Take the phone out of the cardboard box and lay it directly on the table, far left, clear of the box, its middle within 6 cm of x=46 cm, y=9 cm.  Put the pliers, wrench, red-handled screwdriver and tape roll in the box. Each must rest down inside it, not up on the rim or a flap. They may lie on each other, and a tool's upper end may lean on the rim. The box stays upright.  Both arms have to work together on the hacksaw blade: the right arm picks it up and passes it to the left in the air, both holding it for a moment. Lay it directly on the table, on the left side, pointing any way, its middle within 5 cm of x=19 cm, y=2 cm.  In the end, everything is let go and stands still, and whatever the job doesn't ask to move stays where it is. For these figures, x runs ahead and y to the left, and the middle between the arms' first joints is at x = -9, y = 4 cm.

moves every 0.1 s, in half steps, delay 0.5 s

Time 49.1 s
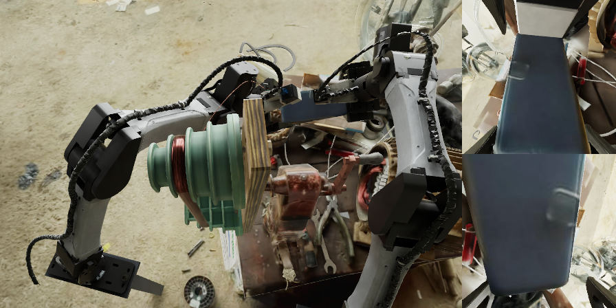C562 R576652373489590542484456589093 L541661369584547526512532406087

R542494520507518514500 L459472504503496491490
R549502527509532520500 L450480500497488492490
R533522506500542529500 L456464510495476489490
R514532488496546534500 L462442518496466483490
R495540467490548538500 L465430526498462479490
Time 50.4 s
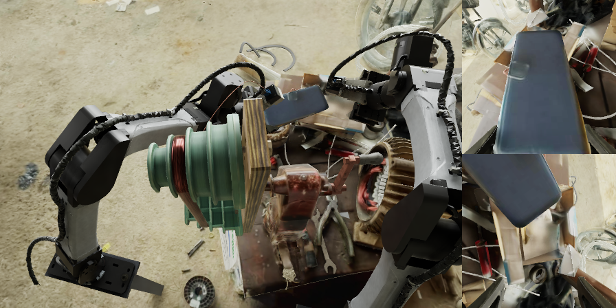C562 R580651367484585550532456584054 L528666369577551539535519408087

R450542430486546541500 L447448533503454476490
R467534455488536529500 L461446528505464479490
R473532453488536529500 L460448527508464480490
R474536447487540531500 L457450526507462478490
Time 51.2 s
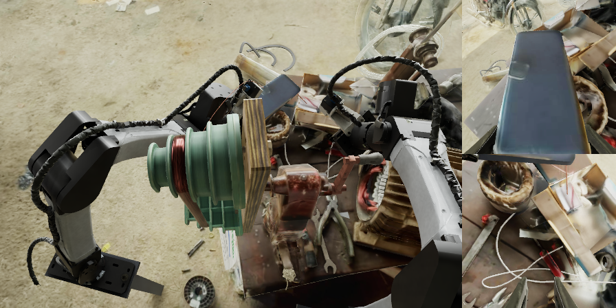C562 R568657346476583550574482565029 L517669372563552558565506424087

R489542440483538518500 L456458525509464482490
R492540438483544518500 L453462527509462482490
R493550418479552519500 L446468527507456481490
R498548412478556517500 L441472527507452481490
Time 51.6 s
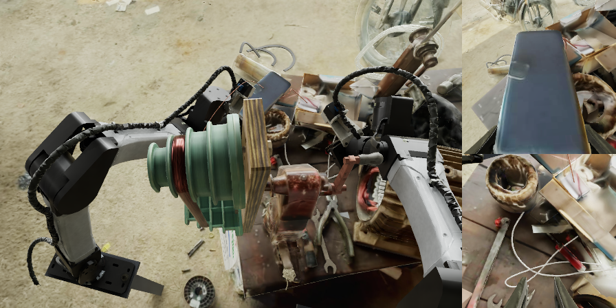C562 R565660337474582551585495553029 L512671373556552564574502433087

R506548419481560515500 L440478529508450483490
R511552420482562512500 L441484530509450484490
R519554427483564511500 L452504525509456489490
R525552433484566508500 L464526522508464494490
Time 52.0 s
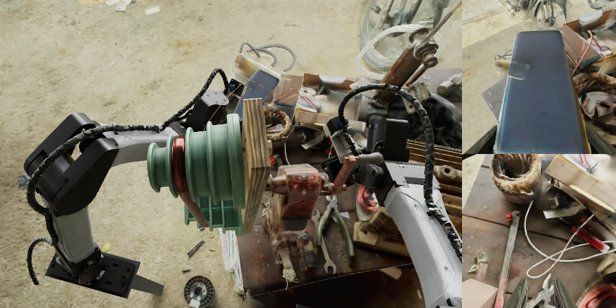C562 R562663326474582550593506537029 L508673374549553570583498444087

R529552442487564506500 L480554513505476504490
R527550451488560503500 L492572506499486510490
R525546462489548502500 L492560503501490512490
R519544471490540499500 L497540507504492509490
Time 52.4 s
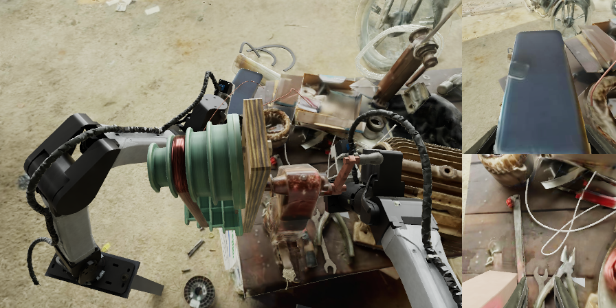C562 R561667313481583552598516511029 L502675376537552577592494460087

R514544474492534498500 L499520513509494506490
R509544474492528496500 L501512516509494503490
R510540479492524496500 L501504519509494503490
R513540487491518494500 L500496522511494502490
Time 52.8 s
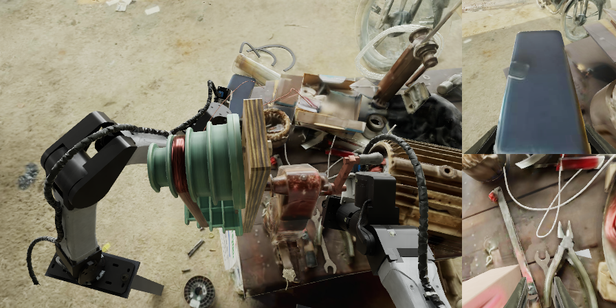C562 R563670305490584554597521486029 L501687376531556577594497465087

R515540490488514493500 L500492522511494502490
R513544491486510493500 L499492520511492502490
R512548489483508492500 L496496519511492502490
R509548489483508492500 L495498518509492503490
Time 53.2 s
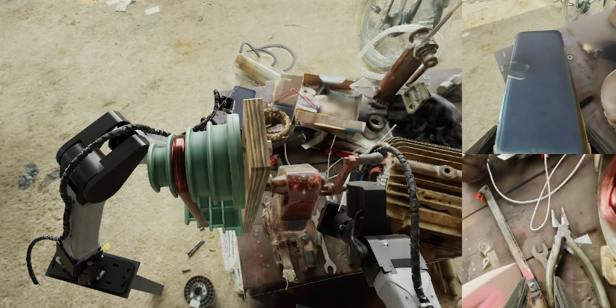C562 R562674302494585553594522475029 L502693375529560575593499464087

R509544489484506491500 L492500517508492502490
R512536489487506492500 L491498516508492502490
R512532489490506492500 L490498514507492503490
R514528488492506491500 L489498512507492503490
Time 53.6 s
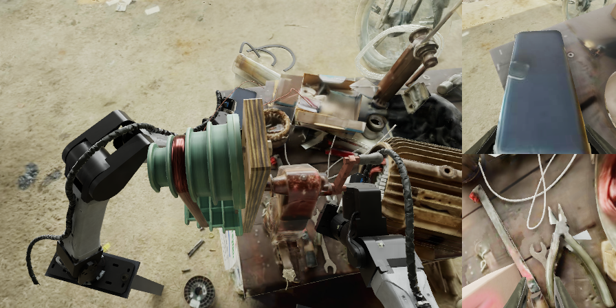C562 R562676302496586551593522471029 L503694375529560575593499464087

R514528488492506491500 L489498512507492503490
R514528488492504491500 L489498512507492503490
R512528489492504491500 L489498512507492503490
R510526491493504493500 L490498509505494504490
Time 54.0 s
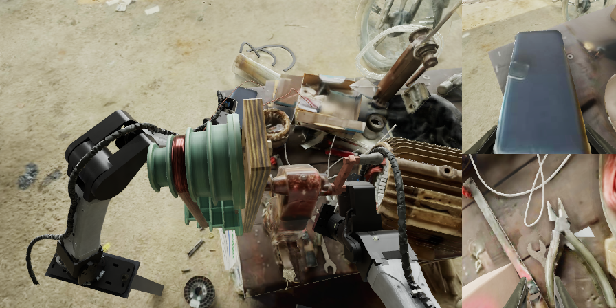C562 R562678302496587548593521470029 L503694376529559575593499464087

R507516493495504496500 L493498507504496502490
R505506497 L493498504
hold
hold
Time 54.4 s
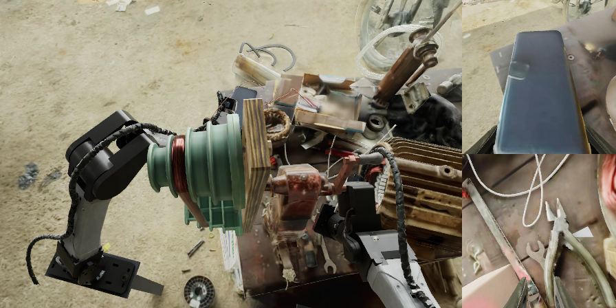C562 R562679301498588547593519469029 L503694377528558577594500466087

hold
hold
R498520501490498499500 L502500499500500500514
R497540502480498499500 L502500499500500500507
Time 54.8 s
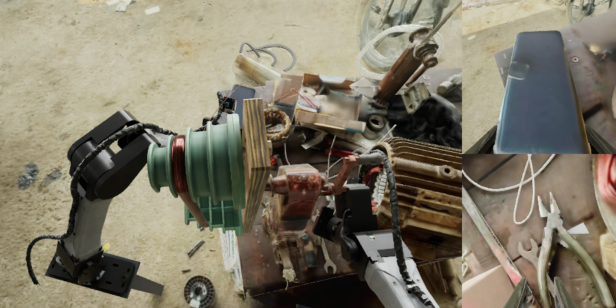C562 R563681300500589546593516467029 L502694377526557578594501467087

R495550503477500498500 L496484483500500500506
R493540507481500501500 L488482465
R493516514493500500500 L482486459492502506500
R493500519 L483478453491502504500
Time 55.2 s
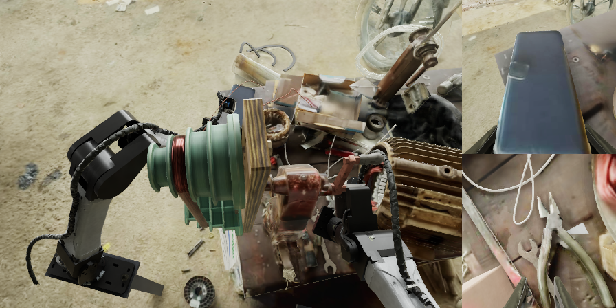C562 R563682300501589545593516467029 L502694377526557578594502467087

R495492521501498502500 L484482455491502504500
R496492519 L479494454488502508500
R497494517 L478504457487502509500
R496494512 L479510458485502510500
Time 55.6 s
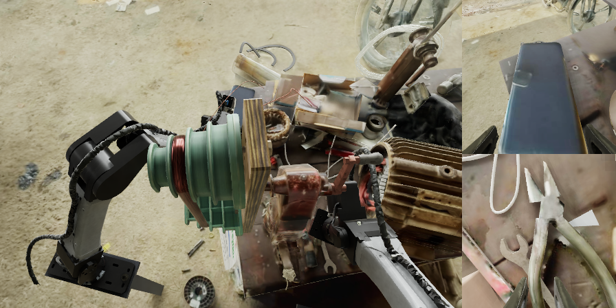C562 R563691298502595530593509465029 L502690377526553581595501468092

R498494511501500502500 L480510460484502508500
R497496509 L480512460484502508500
R497496509498500501500 L480512460486500507500
R497496509 L479512461486500507500
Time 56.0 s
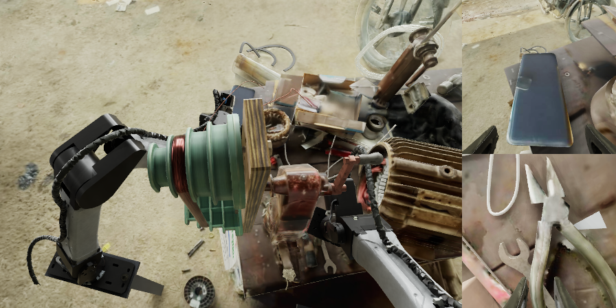C562 R563692299502595530593509465029 L502683375528550582595500468092

R498494511 L481518465486500507500
R498490511 L482520469486502507500
R496490512 L483524471486502507500
R496490512 L483526471484502508500
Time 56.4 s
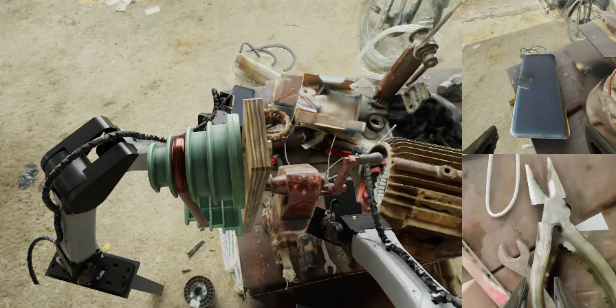C562 R563693299502596529593509465029 L501681373528551582595501468092

R498490511 L484524472486502507500
R497492509 L484522472486502507500
R498496504 L489520476487502506500
L495518482489502505500
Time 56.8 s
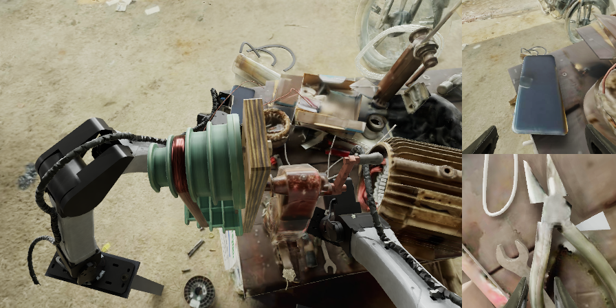C562 R563693299502596528593509464029 L501680372527551582595500468092

R499500496 L498518487493502504500
R499500496 L499514491495502503500
R499500496 L499506496
hold
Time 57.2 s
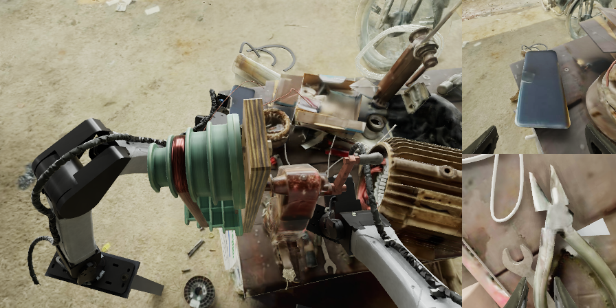C562 R563692301502595530593509465029 L499681370526553580595501468092

hold
L502498503
L501498502
L501496502
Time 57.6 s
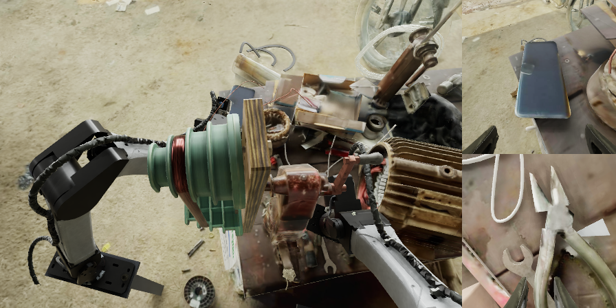C562 R563692301502596530593509465029 L499683368526557578595502467092

L502496503
L501498502
L502496503
L502496503
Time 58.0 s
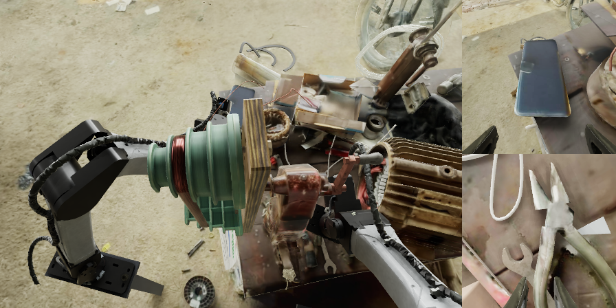C562 R562692300501596529593509465029 L499683368526557578594502467092

L501498502
R498500501500500500472 L501498502
R498500501500500500472 L501498502
R498500501500500500486 L501496502
R501498502500500500486 L499498503
R501500502500500500486 L501498502
R495486496504498502490
R488474489508496504490
R473462485507492522490
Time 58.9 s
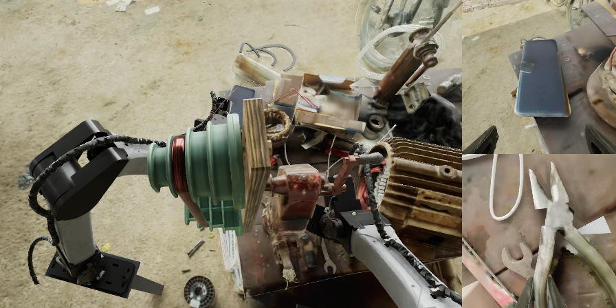C562 R563692300501596529593509465015 L499683368526557578594502467092

R458458485506490534490
R458452499503490544490
R461442517502488549490
R470422556509480545490
R479410587515474540490
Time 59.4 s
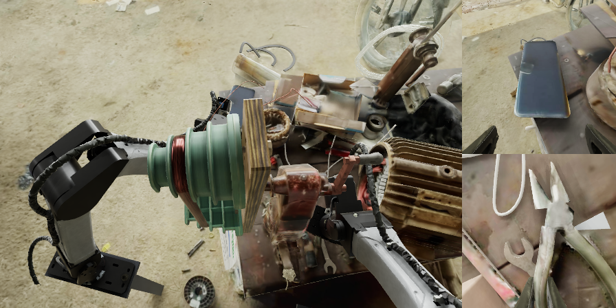C562 R561689299498595531593513466015 L499683368526557578594502467092

R486424594516466528490
R490438586517464518490
R492448578515462512490
R492464553513470508490
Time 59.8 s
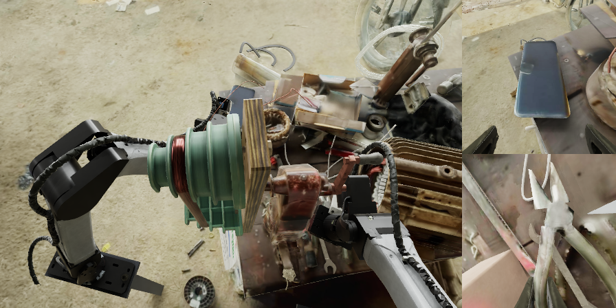C562 R557681300477593530589533467015 L499683368526557578594502467092

R499464559515472504490
R502464564517470500490
R507458582518466498490
R505466564518474498490
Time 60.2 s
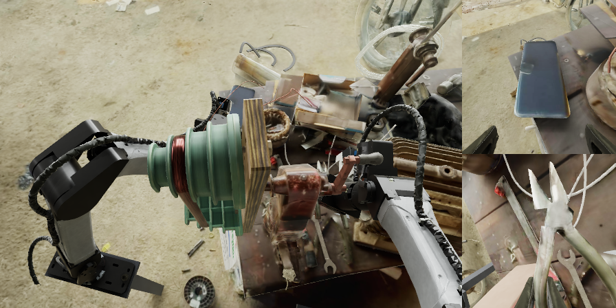C562 R557671315464588531588543481015 L499683368526557578594502467092

R508468562519472497490
R510470561517470493490
R514468578519468492490
R519468589523466487490
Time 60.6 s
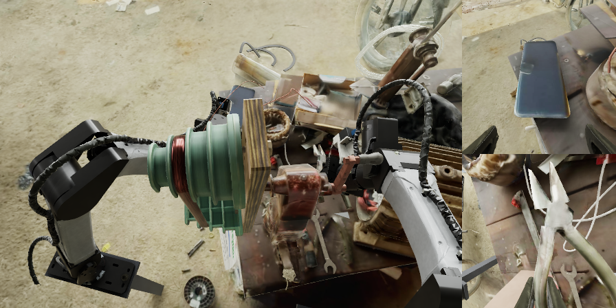C562 R558667325460587530590543494015 L499683368526557578594502467092

R524470585523466484490
R523476574520468484490
R533482574520470479490
R539486575519472475490
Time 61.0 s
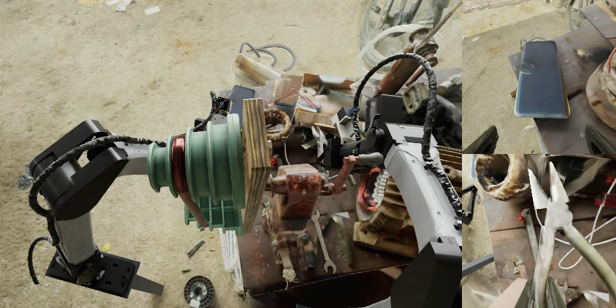C562 R560663335460587530592540507015 L499683368526557578594502467092

R540488574519474475490
R544494576519476471490
R550498577518478469490
R550500577518482469490
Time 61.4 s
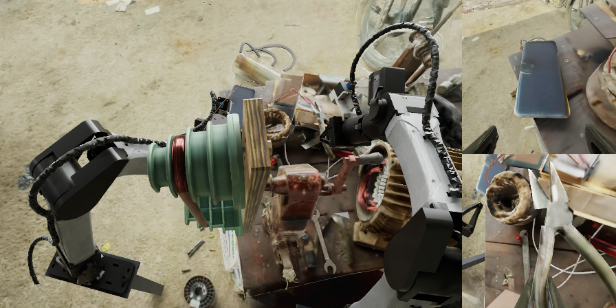C562 R563659348462587532592532524015 L499683368526557578594502467092

R550506582516486467490
R550508582515488466490
R548508581515490466490
R535504559514492474490
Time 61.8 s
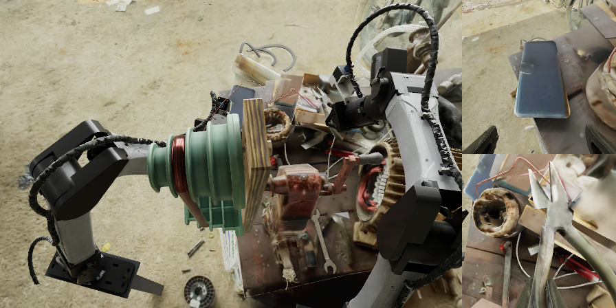C562 R568658360469589535592518536015 L499683368526557578594502467092

R519506550512494478490
R511504548512494478490
R506502556514494478490
R500502553514494481490
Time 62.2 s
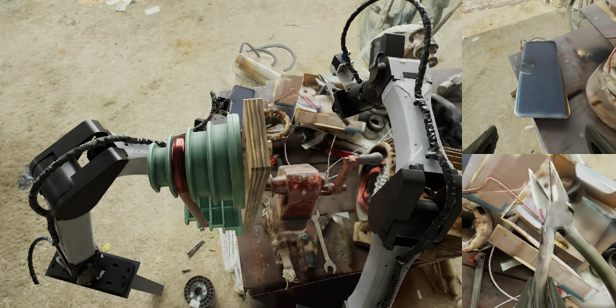C562 R575660372481590539591501542015 L499683368526557578594502467092

R497500546513494484490
R498498540513496487490
R499496537513496487490
R498494540514496486490
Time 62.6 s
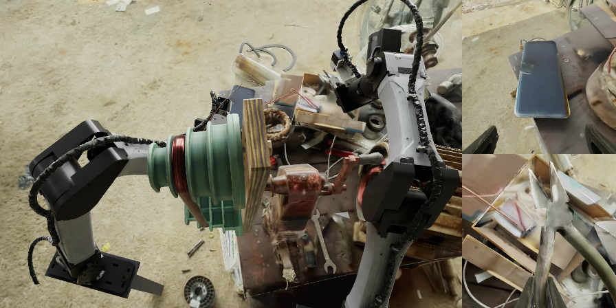C562 R578662377489591540590492543015 L499683368526557578594502467092

R497496543514496486490
R496496544514496486490
R496492541514498488490
R499490534513498491490
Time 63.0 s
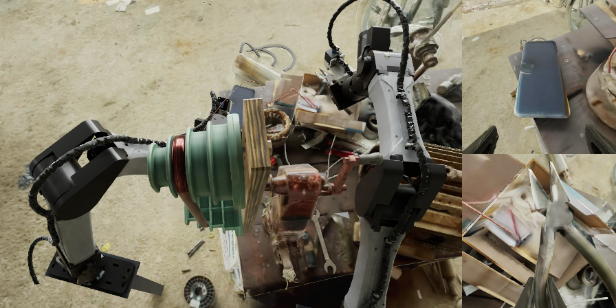C562 R577664380494591540588486545015 L499683368526557578594502467092

R502488528513498494490
R504488524511498495490
R504488524512498497490
R504488524512498497490
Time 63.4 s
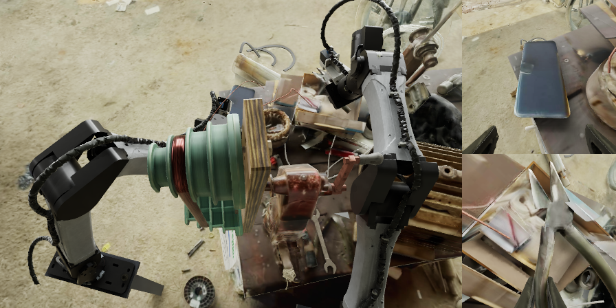C562 R576665382497591541587482546015 L499683368526557578594502467092

R503488522512498497490
R502490518509500496490
R501494512
R501498504
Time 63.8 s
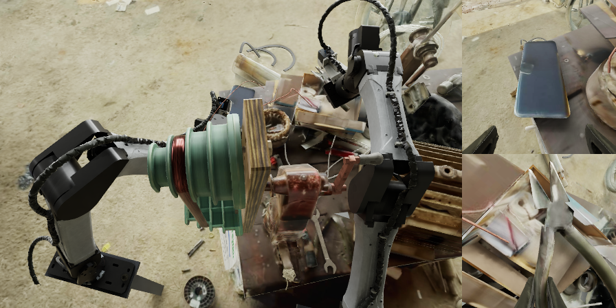C562 R575665383498591542587481546015 L499683368526557578594502467092

hold
hold
R496502498
R496502498
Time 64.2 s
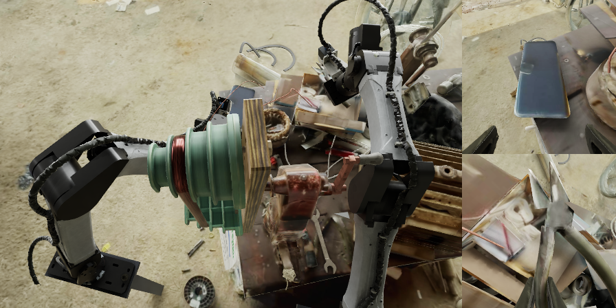C562 R576664386499589546586477545015 L499683368526557578594502467092

hold
hold
hold
R503502498
R502502499
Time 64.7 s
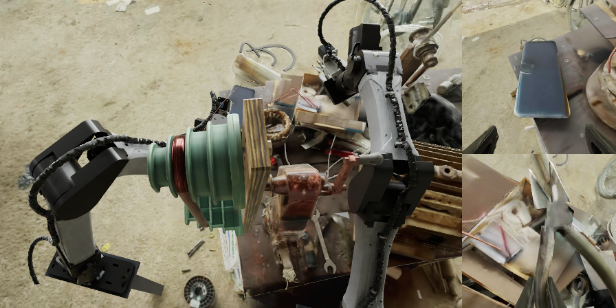C562 R576663386500588547586476545015 L499683368526557578595502467092

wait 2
R502522496494500502490
R504544495489502502490
R504544495489502502490
R503556498488502503490
R503558498488502503490
R504554499489502502490
R503546501491502501490
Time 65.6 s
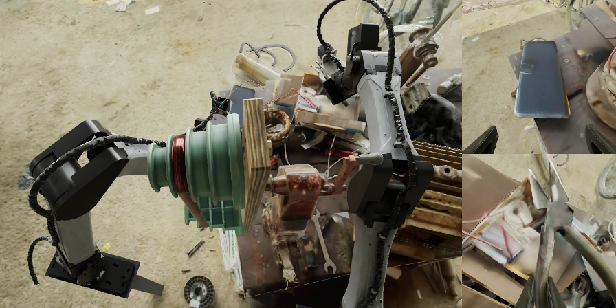C562 R576664386500589546586477546015 L499683368526557578595502467092

R503534501494502502490
R504526502
R505522504
R505524504497502502490
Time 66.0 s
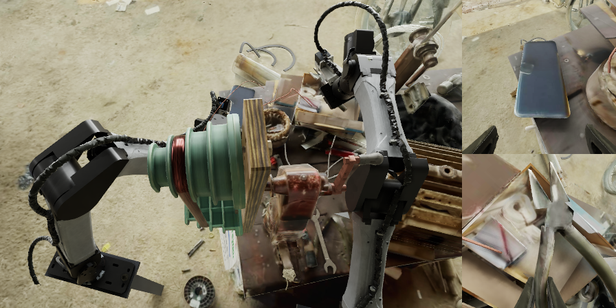C562 R576672386499591541586479547015 L499683368526557578595502467092

R504530502495502503490
R504534502494502502490
R501522502
R502506503
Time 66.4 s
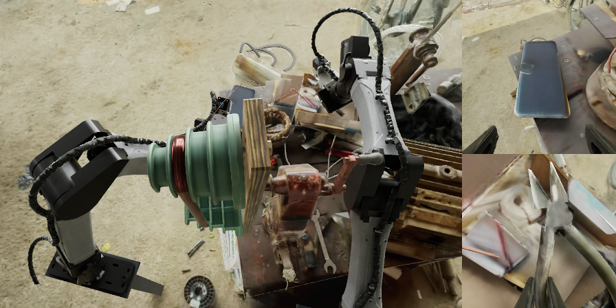C562 R576675386499592539586480547015 L499683368526557578595502467093

R503494505
R505494504
R505494504
R504498502
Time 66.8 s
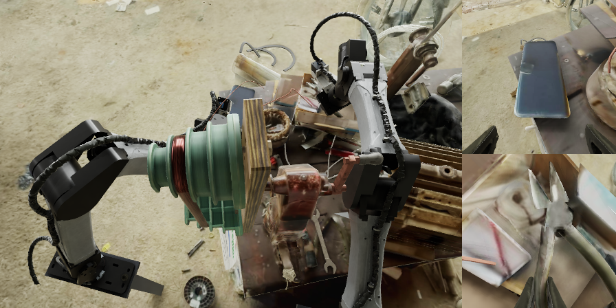C562 R576680386499593536586482548015 L499683368526557578595502467093

hold
hold
R499504496
R499504496
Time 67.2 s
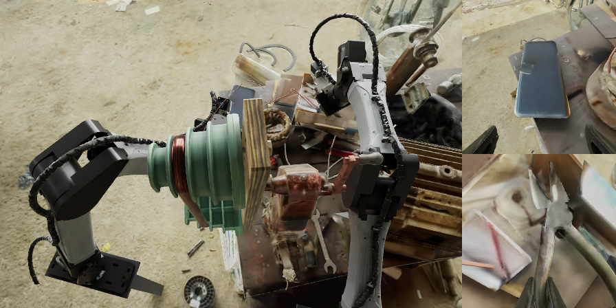C562 R576680386499593537586482548015 L499683368526557578595502467093

R499504496
R499504496
R501504497
R501504497
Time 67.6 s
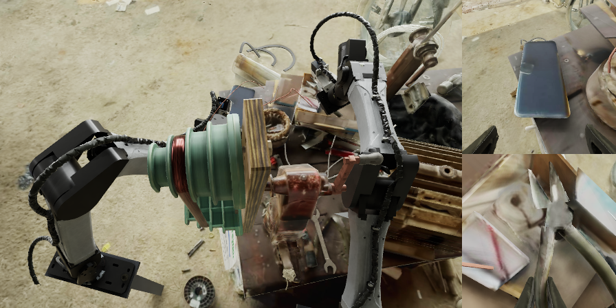C562 R576679387499592538586481547015 L499683368526557578595502467093

R499504498
hold
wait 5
R489498502500496500490
R480498506502492499490
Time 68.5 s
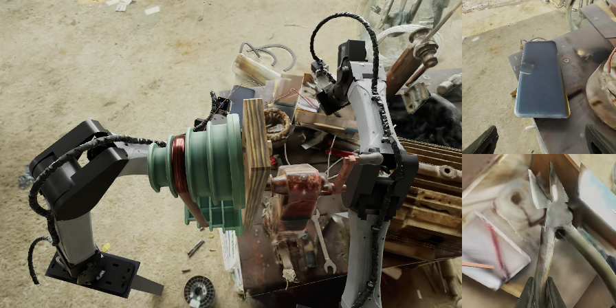C562 R576680386499593537586482547015 L499683368526557578595502467093

R482498505502492499490
R478494507503492498490
R472492509503490498490
R471494510505488497490
R475492510505490497490
R478494510505490497490
R478494510505488497490
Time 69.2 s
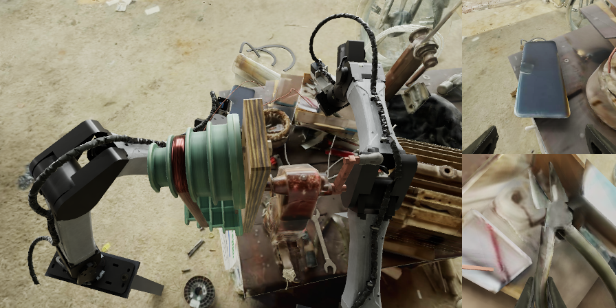C562 R575681386499593537586482547015 L499683368526557578595502467093

R475494512505488497490
R472494512506488498490
R475494512506490498490
R479492512506490498490
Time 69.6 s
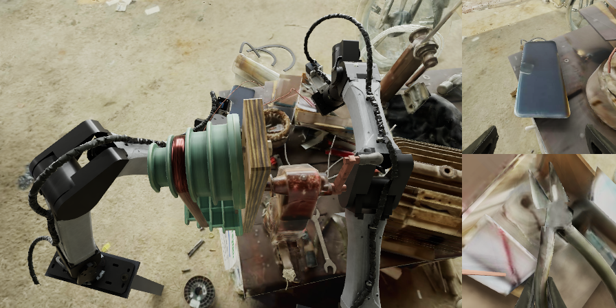C562 R572681387499593537585482550015 L499683368526557578595502467093

R483492511504492499490
R485492510504492499490
R485492510504492499490
R484492506504494499490
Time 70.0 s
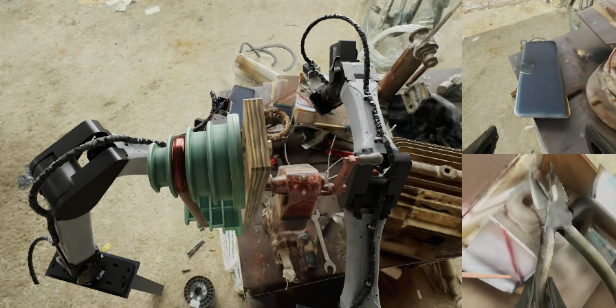C562 R571681387499593537583481552015 L499683368526557578595502467093

R486492505504494499490
R489494505503496501490
R492492503
R497490502
